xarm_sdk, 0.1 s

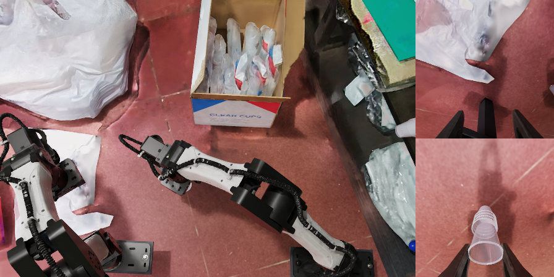R 215 114 109, 1 2 -100, 88 -47 0, 36. L 165 395 216, 1 0 -100, 57 -82 0, 55. Camera -2 34 1211, 29 1 -96, 4 -100 0
right.set_servo_cartesian([215.4, 114.4, 109.1, -179.8, -1.4, 61.6])
right.set_gripper_position(328)
left.set_servo_cartesian([165.1, 394.5, 215.7, 179.8, -0.5, 35.1])
left.set_gripper_position(497)

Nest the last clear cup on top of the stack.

right.set_servo_cartesian([211.2, 108.7, 102.2, -180.0, 0.0, 61.6])
right.set_gripper_position(305)
left.set_servo_cartesian([165.1, 394.3, 215.7, 179.7, -0.5, 35.1])
left.set_gripper_position(491)
